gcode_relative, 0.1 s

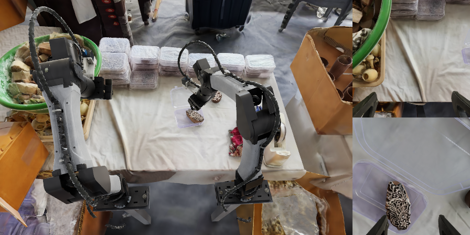R 377 -90 85, 18 17 -97, 67 -74 0, 62. L 276 273 321, 48 -1 -88, -3 -100 0, 93. Camera -176 24 878, 52 -2 -85, -5 -100 -1

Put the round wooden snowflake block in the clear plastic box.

T1 G91 G1 X10.0 Y-10.1 Z-1.4 A-0.3 B0.3 C0.5 S72.8
